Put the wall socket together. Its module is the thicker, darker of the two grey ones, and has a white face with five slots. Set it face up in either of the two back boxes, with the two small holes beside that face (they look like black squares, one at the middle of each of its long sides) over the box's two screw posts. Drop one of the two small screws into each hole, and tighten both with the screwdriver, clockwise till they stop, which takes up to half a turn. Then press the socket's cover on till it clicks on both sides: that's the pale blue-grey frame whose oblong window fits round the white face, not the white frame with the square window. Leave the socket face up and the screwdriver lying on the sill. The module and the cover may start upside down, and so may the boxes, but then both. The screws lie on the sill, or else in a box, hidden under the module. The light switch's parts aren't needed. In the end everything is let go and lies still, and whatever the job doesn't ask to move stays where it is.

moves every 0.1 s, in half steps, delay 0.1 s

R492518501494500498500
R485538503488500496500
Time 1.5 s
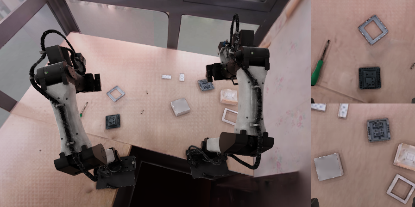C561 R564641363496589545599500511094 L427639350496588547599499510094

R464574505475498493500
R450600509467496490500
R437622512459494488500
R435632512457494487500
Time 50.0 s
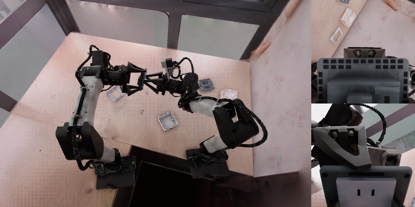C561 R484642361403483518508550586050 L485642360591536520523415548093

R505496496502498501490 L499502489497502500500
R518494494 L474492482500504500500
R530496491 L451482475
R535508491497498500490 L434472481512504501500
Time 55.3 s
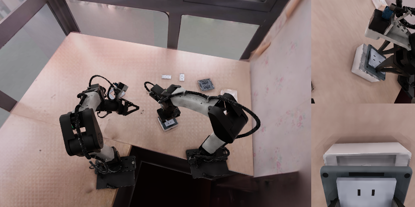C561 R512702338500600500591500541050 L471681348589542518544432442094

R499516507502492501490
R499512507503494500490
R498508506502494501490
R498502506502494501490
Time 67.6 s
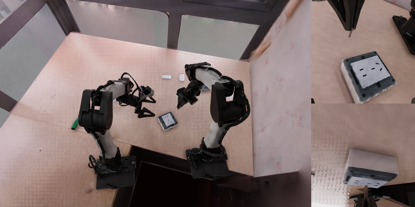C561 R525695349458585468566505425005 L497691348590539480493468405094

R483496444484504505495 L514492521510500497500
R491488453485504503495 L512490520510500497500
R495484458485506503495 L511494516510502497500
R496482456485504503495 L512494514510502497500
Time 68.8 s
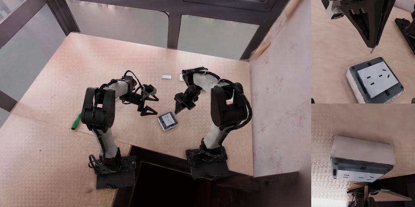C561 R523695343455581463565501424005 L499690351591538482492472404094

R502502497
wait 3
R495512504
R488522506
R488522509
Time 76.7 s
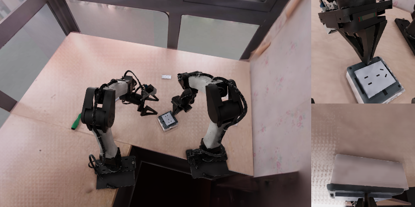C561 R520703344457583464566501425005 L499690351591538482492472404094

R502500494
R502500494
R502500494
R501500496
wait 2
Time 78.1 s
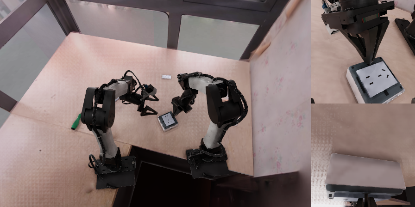C561 R520703342457582463567501425005 L499690351591538482492472404094

hold
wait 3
R498500499500500500495
R497500498
hold
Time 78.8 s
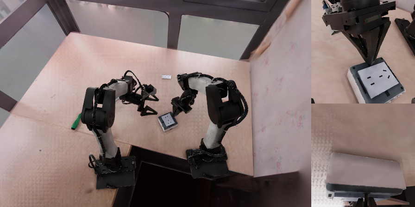C561 R520703342458582463567501426005 L499690351591538482492472404094

hold
hold
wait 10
R499500502500500500514
R500500500500500500510
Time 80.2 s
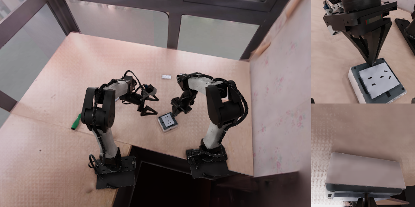C561 R520703341458582462567500426006 L499690351591538482492472404094

R501498496498500499507
R503498492496500499500
R509474492494500498500
R515450491492500497500
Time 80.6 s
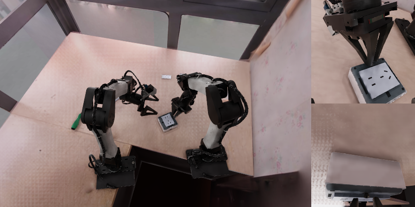C561 R520703341458582462567500426015 L499690351591538482492472404094

R513432503496500499500
R509424517504500501500
R509444515
R512468504
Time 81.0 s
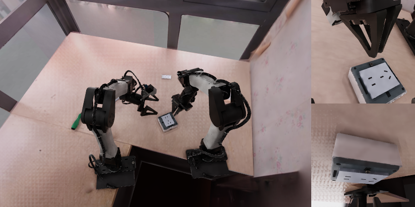C561 R520695342457583463567501426015 L499690351591538482492472404094

R511484499
R510488500
R509490505
R509490505
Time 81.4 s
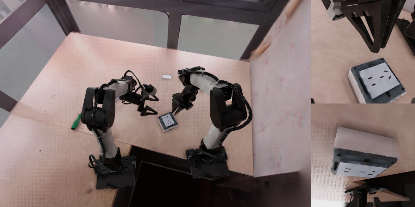C561 R520693342457582463566500425015 L499690351591538482492472404094

R506492505
R504496501
hold
hold
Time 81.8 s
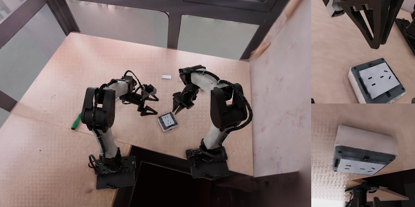C561 R521692342457582463567501426015 L499690351591538482492472404094

hold
hold
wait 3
R496506512507514488500 L480500502482490506500
R493510522517528475500 L461498505463480515500
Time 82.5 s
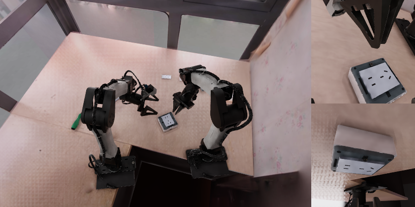C561 R521692342458583462567500426015 L499690351591538481492472404094

R480520522536546460500 L434494517443464524500
R468526518555558449500 L408490530429452533500
R462532501559560447500 L399490535427448535500
R462534503561560451500 L399490533429450533500
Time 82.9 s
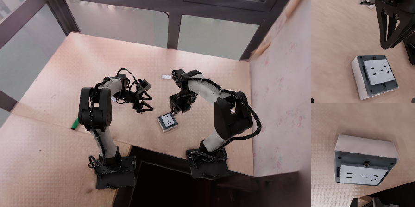C561 R517694339475596484555501417015 L488687356590543490516448416094

R466534504548546464540 L420494524445462525500
R470530499536532477540 L438500521460472519500
R483518509526524490539 L464506505472484514500
R493512515518518496519 L478510498481492511500
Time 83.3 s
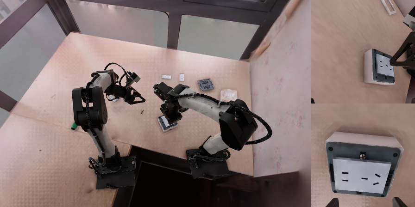C561 R512697336491600502546506411063 L478684362587549496534435432094

R498510516513514500510 L485510493487496507500
R496510512510508503500 L488510496492498507500
R493510509509506502500 L487510497494498505500
R493510509509506502500 L488510499495498506500
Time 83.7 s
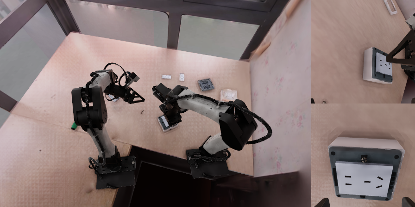C561 R513698337493600505542507410073 L478685361587550495535433435094

R491506508508504503500 L488508499496498505500
R494504505505502504500 L493504499
R495500504 L496502499
R496498502
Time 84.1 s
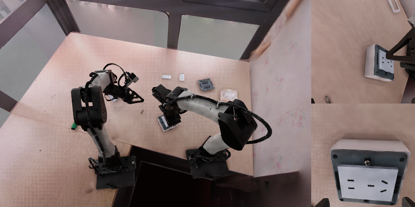C561 R512699338492599507541510409073 L477686361586551495537432436094

hold
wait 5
R503512500496498495500
R507526501492498491500
R507534501490498487500
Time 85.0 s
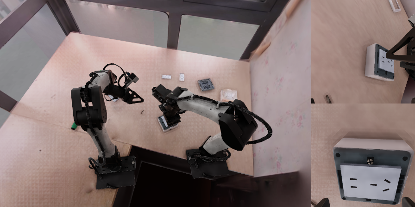C561 R512699338492599508540511409073 L477686361586552495537432437094

R507542501488498486500
R504536501490498487500
R503530502490498490500
R502520504493498492500
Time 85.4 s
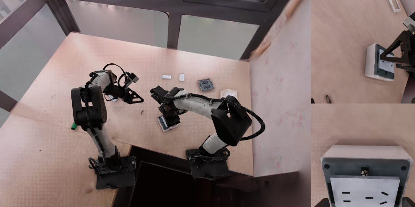C561 R513704337498600503541503409073 L477686361586552495537432437094

R501514506496498495500
R499508507
R499506507
R499506507
R501506506
R498504506
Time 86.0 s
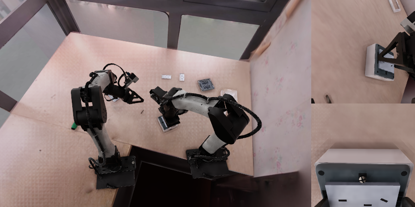C561 R513705337499600502541502409073 L477686361586552495537432437094

R499504504
R499504504
hold
hold
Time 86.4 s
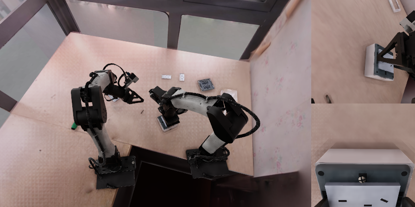C561 R513705338499600501542502409073 L477686361586552495537432437094

hold
hold
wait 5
R501502498498500499460
R501502498498500499460
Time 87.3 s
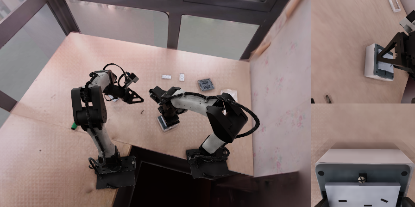C561 R512705338499600502542502409064 L477686361586552495537432437094

R502504497498500499460
R502504497498502499460
R502504497498500499460
R502504497
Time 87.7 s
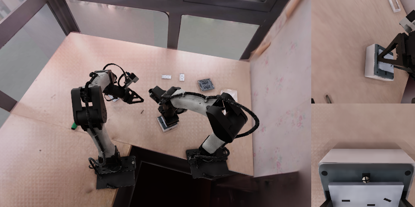C561 R512705338499600502543502410064 L477686361586552495537432436094

R502504497
R502504497
R502504497
R502504497
R502504497
R502504497
R502504497
R502504497
R502504497
R502504497
R502504497
R502504497
R501500498
R500496500502500501490
R500496497
R500498497
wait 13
R501496498
R500494497
R501496496502498501490
R501496496
R501496496
R501496496
R501496496
R501496496
R501496496
R501496496
R501496496
R501496496
R501496496
R501496496
R500496497
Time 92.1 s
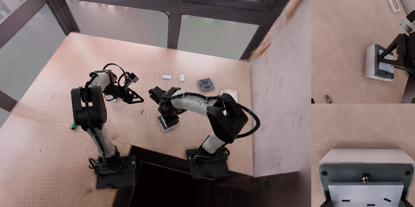C561 R512705338499600502543502410064 L477686361586552495537432436094

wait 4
R498494499
R497490500502500504490
R497492500
R497494500
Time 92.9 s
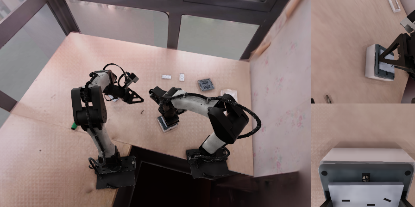C561 R512704338498600504543504410064 L477686361586552495537432436094

R500500497
R501504493497500498490
R501504493
R501504496
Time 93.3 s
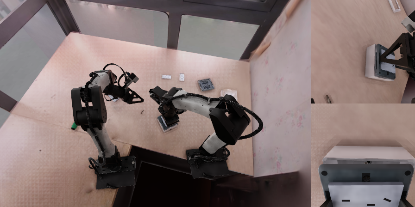C561 R512703338498600504544505410064 L477686361586552495537432436094

R502504497
R502504497
R502504497
R502504497
R502504497
R502504497
R502504497
R502504497
R501502498
hold
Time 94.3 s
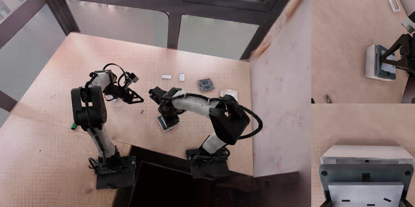C561 R512704337498600503544504410064 L477686361586552495537432436094

hold
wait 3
R496500502
R495502504
R495502504
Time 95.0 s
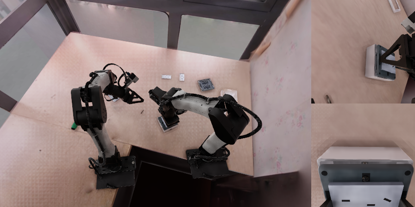C561 R513704337499600502544502410064 L477686361586552495537432436094

R495502504499500502490
R495502504
R494502505
R496500505
R495500506
R495500504
R495500504
R495500504
R496500505
R495500504
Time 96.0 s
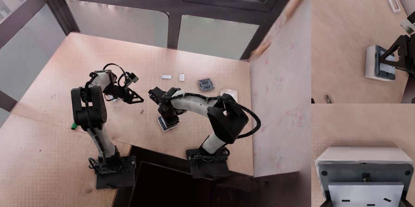C561 R512704337499600501544502410064 L477686361586552495537432436094

R495500504
R496500505
R496500505
R498500503
R498500503
R499500504
R499500504
R498500503
R498500503
R498500503
R498498506
R498498509503502500490
R497498508
R498498506
R499498507
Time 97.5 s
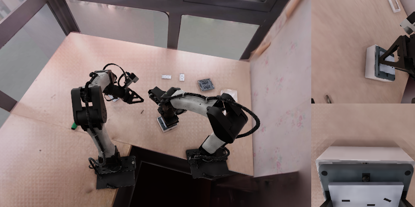C561 R512705337499600501544501410064 L477686361586551495537432436094

R499498507
R501498506
R499498504
R501498506
R501498506
R499498504
R499498504
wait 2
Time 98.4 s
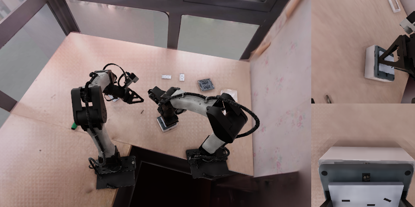C561 R511704338499600502544502410064 L477686361586551495537432436094

hold
hold
R501500498500500500514
R501500498500500500512
R501500498500500500510
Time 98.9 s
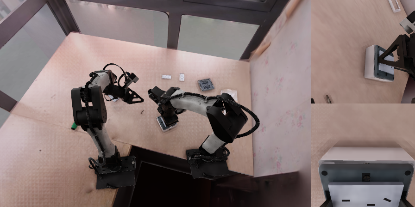C561 R511704338499600503543503410075 L477686361586551495537432436094

hold
hold
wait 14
R501480498505500506500 L484502495494490508500
R502458501513500513500 L465504490491478515500
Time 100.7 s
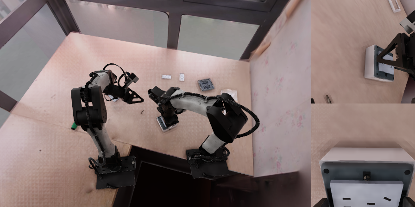C561 R511704338499600503543503410075 L476686361586551495538432437094

R515434487517498514500 L434504471483460525500
R531422471517498511500 L408498459481448534500
R566420438510494490500 L383494445480434542500
R597424411504490472500 L369498437475426549500
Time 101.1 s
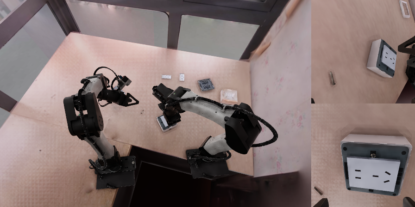C561 R512692337487598514542518411075 L467685356581558508554431452094

R618428404505486461460 L361502428471422551500
R627424414510486457460 L360504426468420551500
R602424453522480452460 L358506422466418550500
R575428485531474443478 L359506414463416547500
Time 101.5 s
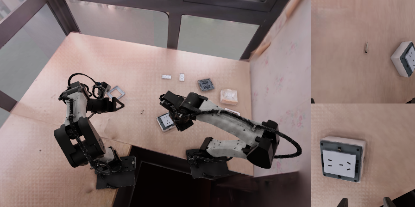C561 R526679323497598521554519418025 L442682345554577535583445491094

R512448524544462430488 L359504408463416545500
R459462552551454421500 L357504407463414545500
R407486564555452426500 L356502406463414545500
R376502568552456436500 L354496404463412545500
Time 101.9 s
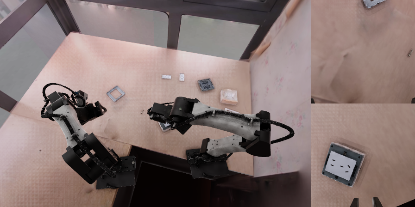C561 R519674326522589541577510437014 L420680334520589541586464535094

R368514565545466459500 L353490406466412547500
R360518569537474478500 L348480409469412549500
R364538574531480486500 L358472422475422549500
R367554577526484490500 L364464437479430550500
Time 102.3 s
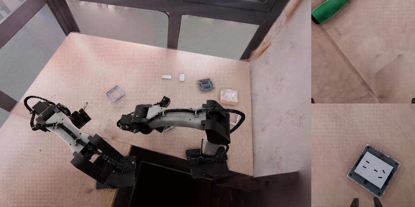C561 R500679333530577556585505448014 L405682321496595530570482569094

R374574577524486488500 L389466457485448542500
R380586576523488490500 L411470468489460534500
R401590572521490489500 L432474480492474527500
R416590566520492488500 L446476488494482524500
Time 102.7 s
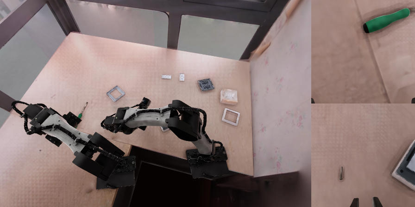C561 R481693342530571564588506453014 L394680315480596520555494583094

R448574548512494484500 L454476494496488522500
R471562534508494483500 L457476497497490520500
R493534522505494484500 L458476495497490520500
R498514519505494486500 L460476497497490520500
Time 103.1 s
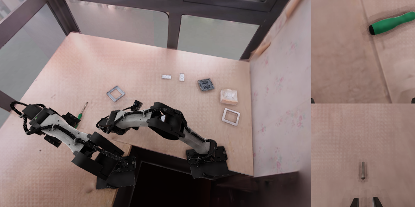C561 R472706346532567566589503454014 L392680314478596519552496585094

R499504517506496489500 L464480497499492517500
R499502517507496491500 L475488496499494512500
R501504516506496489500 L487494497499496507500
R502506517506496489500 L494496498
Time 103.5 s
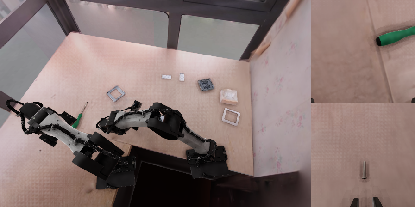C561 R472706347532567567589503454014 L388678314471594517550500587094

R503506512505496491500
R504504508503498492500
hold
hold
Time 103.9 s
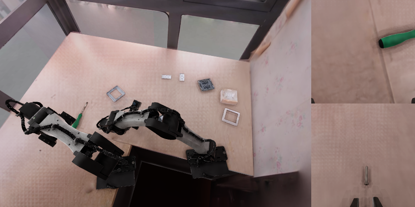C561 R472707349533564569590501456014 L388677314469594517549501587094

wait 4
R504500498
R504500498
R504500498
R504500498
R508506506
R513512515498504499500
R518518522498506499500
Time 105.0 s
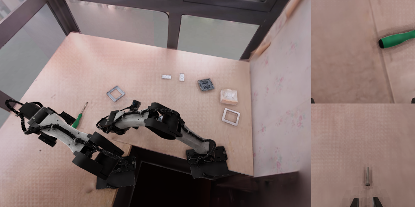C561 R472706349534564569590501456014 L387677314469594517549501587094

R519522525498508499500
R516524518
R511528511
R507528508
